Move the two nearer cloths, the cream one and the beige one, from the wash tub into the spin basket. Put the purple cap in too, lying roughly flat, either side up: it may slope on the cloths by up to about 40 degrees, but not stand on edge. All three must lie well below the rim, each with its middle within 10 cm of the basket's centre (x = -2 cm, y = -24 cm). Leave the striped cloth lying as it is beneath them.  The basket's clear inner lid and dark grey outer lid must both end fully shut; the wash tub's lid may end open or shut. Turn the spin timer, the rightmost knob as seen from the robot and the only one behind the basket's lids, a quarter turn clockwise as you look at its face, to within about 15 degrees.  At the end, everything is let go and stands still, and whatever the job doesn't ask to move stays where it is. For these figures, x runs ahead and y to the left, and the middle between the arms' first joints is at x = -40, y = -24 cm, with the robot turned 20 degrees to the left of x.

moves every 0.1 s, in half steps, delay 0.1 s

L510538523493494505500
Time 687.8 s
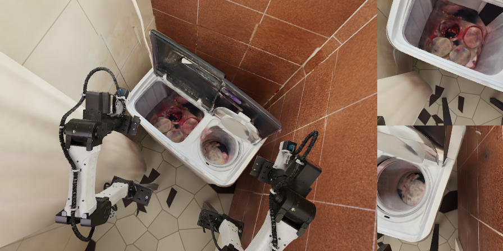C574 R573673263518587545594499465094 L442676309517589543594498467094

L520576545484490511500
L528610566476486514500
L530624578475480517500
L526618581479476518500
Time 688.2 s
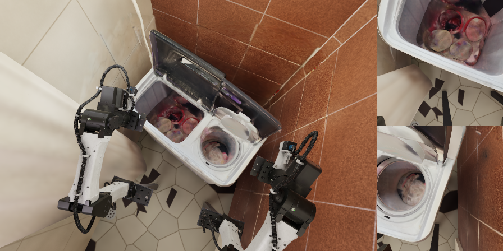C574 R573673263518587545594499465094 L447690316510594531595500469094

L526612579481476518500
L524612579481476518500
L524612577481476520500
L526608577483478519500
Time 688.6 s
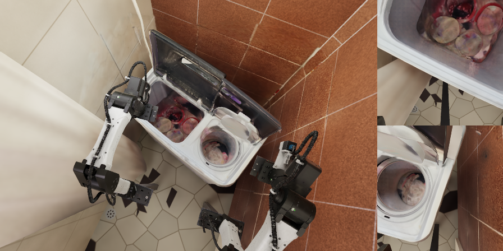C574 R573673263518587545594499465094 L451711327499599517597505478094

L528600578487478519500
L527602570487480517500
L521610561487480517500
L516618546486484515500
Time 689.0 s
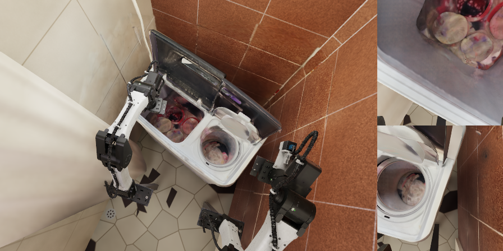C574 R573673263518587545594499465094 L456730339491599508598510485094

L513622536488486514500
L511626527492490512500
L508630523495492509500
L507634515499494506500
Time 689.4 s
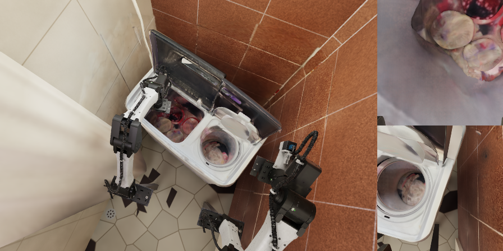C574 R573673263518587545594499465094 L458751343486599501598514489094

L501642506501496506500
L499650494499496506500
L499654492499498504500
L499654496
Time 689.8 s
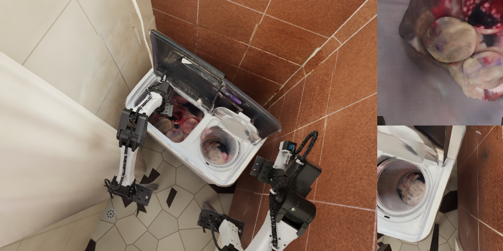C574 R573673263518587545594499465094 L458772345486599501599514491094

L499654494
L499646494
L498638490
L499616492
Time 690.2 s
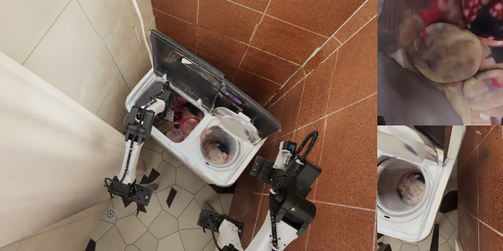C574 R573673263518587545594499465094 L458795344485599500598514490094

L500594500
L503554508
L503526508
L502510502
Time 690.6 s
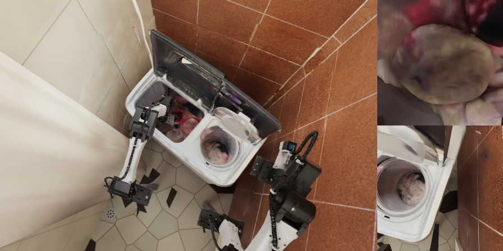C574 R573673263518587545594499465094 L458806344486599501599514491094

L500508498
L499510492495498505500
L496510487495498505500
L495508483493500505500
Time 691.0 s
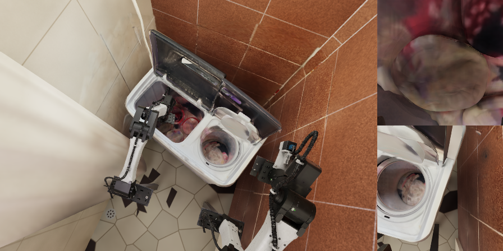C574 R573673263518587545594499465094 L459806346486599503599514491094

L493502483493500505500
L493500485494500503500
L494500489
L497500492
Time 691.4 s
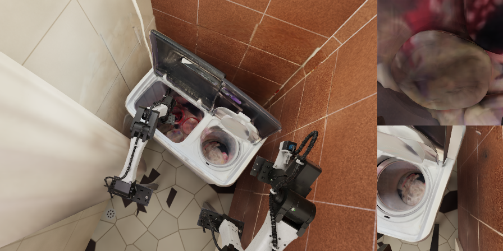C574 R573673263518587545594499465094 L458807344484599502598516491094

L497500494
L497500494
L499500496
hold
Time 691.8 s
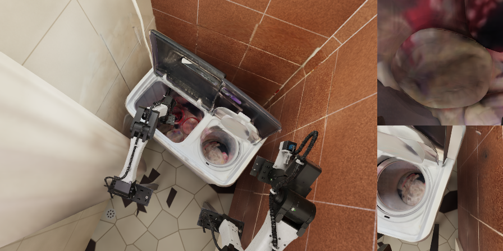C574 R573673263518587545594499465094 L458807344484599501598516491094

L497500496
hold
hold
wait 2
L501498504
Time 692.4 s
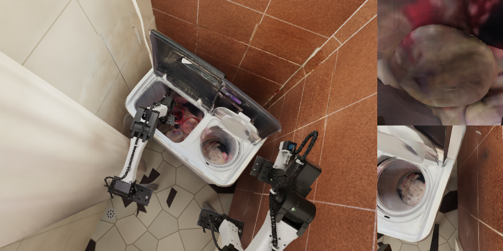C574 R573673263518587545594499465094 L458807343483599500598516491094

L498526500500498500500
L496554499500494500500
L495574497500494500500
L496584503502492498500
L503568516508494497500
L508550531511496496500
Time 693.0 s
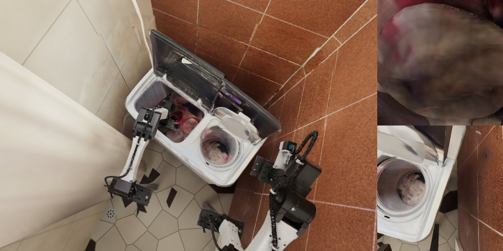C574 R573673263518587545594499465094 L456820338481598494598518492094

L513540536513498496500
L513540536513498496500
L510530531511498496500
L507520525509498496500
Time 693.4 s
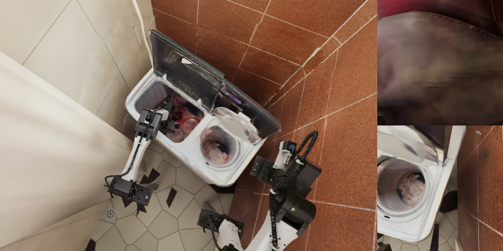C574 R573673263518587545594499465094 L456825339481598496598518493094

L508514525509498494460
L508512523509500494460
L512514520507500493460
L513516516507500493460
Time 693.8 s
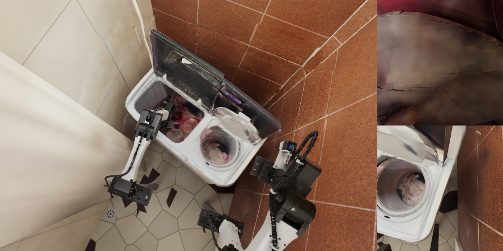C574 R573673263518587545594499465094 L456823340480598496598520493058

L508522513507500493460
L507536507508498490466
L507536505508498490477
L502536502507498493491
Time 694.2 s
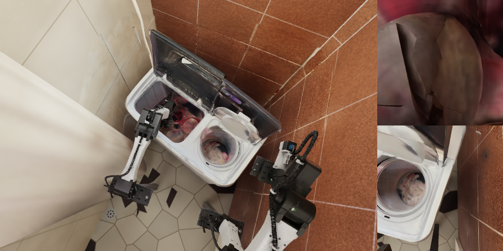C574 R573673263518587545594499465094 L457821341480598496598519493010

L500536502507498493491
L500536502507498493491
L501528504507498495491
L501520504507498495491
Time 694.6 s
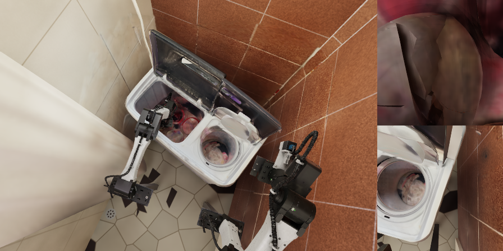C574 R573673263518587545594499465094 L457821341480598496598519493010

L500512502507498495491
L500504502507498493492
L500496502505498493492
L501488504505498495492
L501488506503498495492
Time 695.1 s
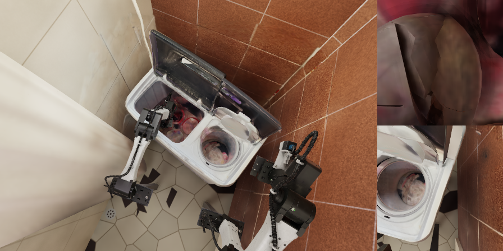C574 R573673263518587545594499465094 L457821341481598498598519493010

L501488506
L501488506
L501490506
L501490506
L501488506
L501490506
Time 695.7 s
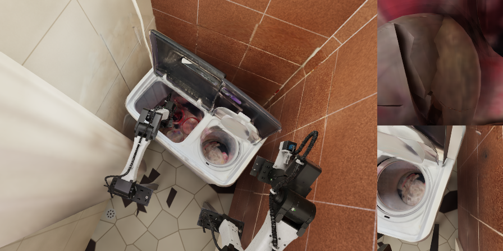C574 R573673263518587545594499465094 L457821341481598499598519493010

L501490506
L501490506
L501490506
L501492506
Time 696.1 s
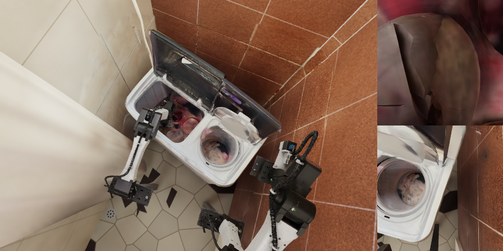C574 R573673263518587545594499465094 L457821341483599499598517494010

L503492508
L501492508
L501492508
L501492508
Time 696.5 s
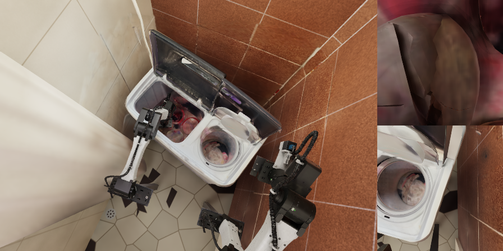C574 R573673263518587545594499465094 L457821341483599499598517494010

L503492506
L503494506
L503494506
L503494506
L503494506
L503496506
L501496504
L501496504
L501496504
hold
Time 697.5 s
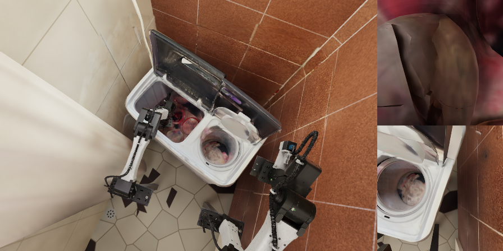C574 R573673263518587545594499465094 L458820342484599499598516494010

hold
L500472502
L500444502
L503408504
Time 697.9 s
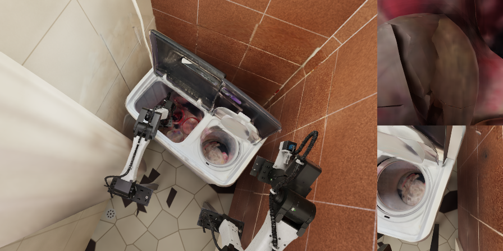C574 R573673263518587545594499465094 L458817342484599499598516494010

L505388505
L504374501
L503372491
L497372480492500503492
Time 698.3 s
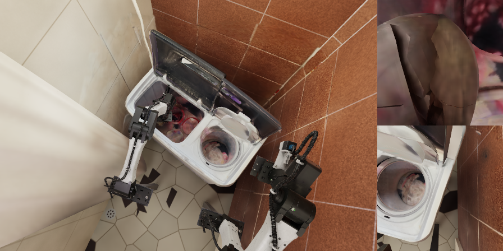C574 R573673263518587545594499465094 L459795347485599503599515495010

L495374474491500504492
L493374471491502504492
L493374471489502504492
L494374468488516500492
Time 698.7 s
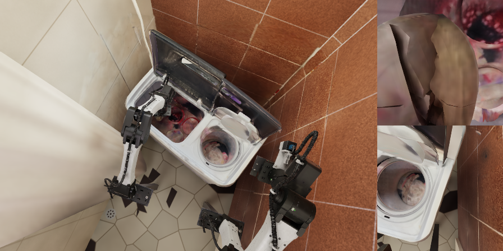C574 R573673263518587545594499465094 L459772347485599504599515495010

L499372470487530498492
L506366479490548492492
L512360486492562487492
L516356487493572483492
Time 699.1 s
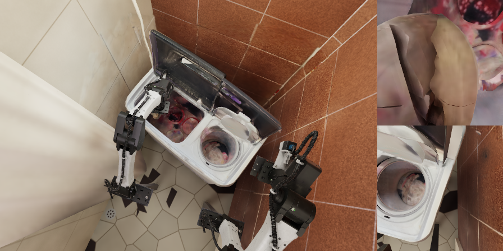C574 R573673263518587545594499465094 L460751344489599503597512480010

L518358485493576483492
L535370467491584483492
L554384452489592484492
L583416430490594488492
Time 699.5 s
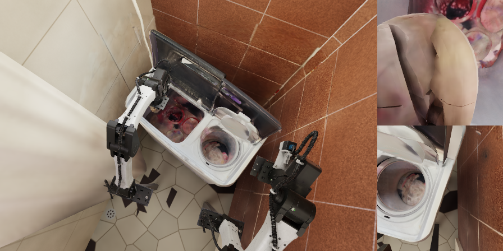C574 R573673263518587545594499465094 L463728342498600506585505448010

L607444416492596489492
L630474406492592489492
L633494405494586491492
L626510407495580493492
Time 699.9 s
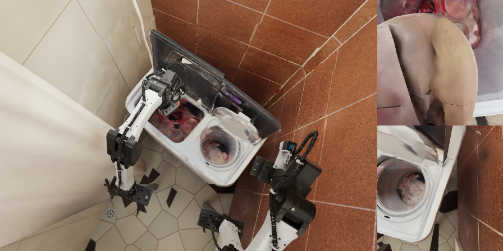C574 R573673263518587545594499465094 L481719329503600504555501417010

L622516409495576493492
L623514417499574492492
L626512419500572490492
L628514420500570490492
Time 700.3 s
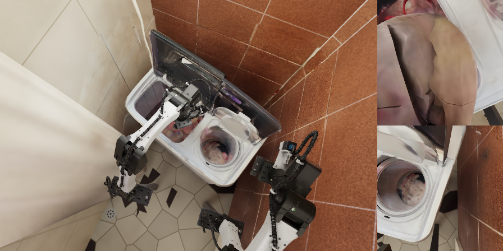C574 R573673263518587545594499465094 L499720314504600500522499402010

L631518424500568490492
L631530438500564488492
L633548446498558490492
L625578458495548495492
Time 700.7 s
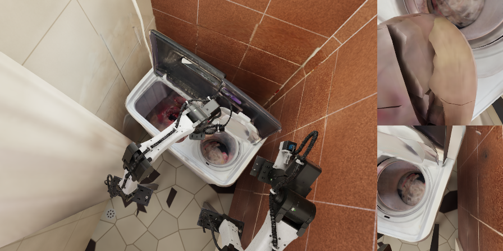C574 R573673263518587545594499465094 L516719302509600501491501400010

L620596467495542495492
L617604473495536493492
L618602477496532491492
L593578488498524490492
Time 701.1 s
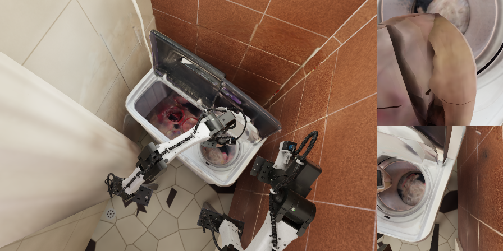C574 R573673263518587545594499465094 L530730296506600497474498403010

L566554492498516490492
L540536497497512492492
L533528502497510492492
L533530502497508492492
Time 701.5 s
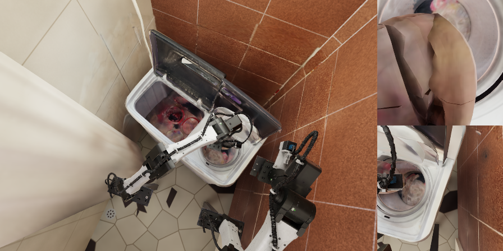C574 R573673263518587545594499465094 L534733295508600497471500404010

L531532501497508494492
L524534498497506496492
L516526499
L512510498
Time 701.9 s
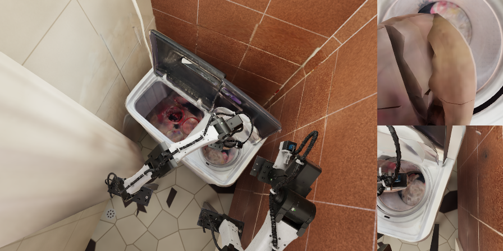C574 R573673263518587545594499465094 L537737295509599496468499405009

L508500497
L503500495
L501500496
hold
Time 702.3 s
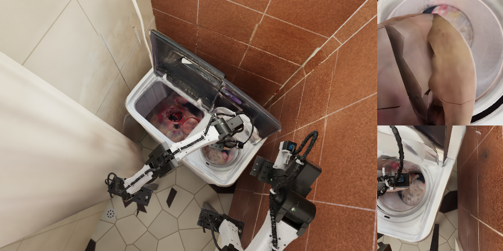C574 R573673263518587545594499465094 L538737295511599496467499405009

hold
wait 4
L496534501
L494570501
L492612499
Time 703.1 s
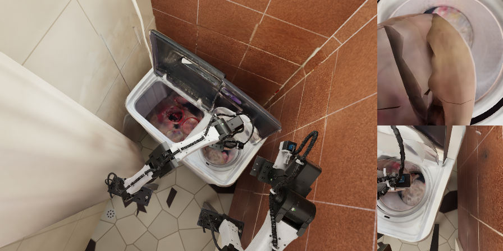C574 R573673263518587545594499465094 L538741295511599496467500406009

L494632501
L505642507
L512652510503500495492
L510656510
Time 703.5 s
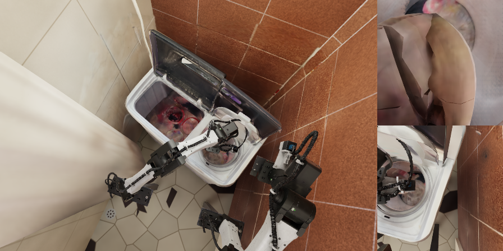C574 R573673263518587545594499465094 L536762294508600494467497406009

L508654509503500495492
L505650507503500495492
L505648507503500495492
L503638506
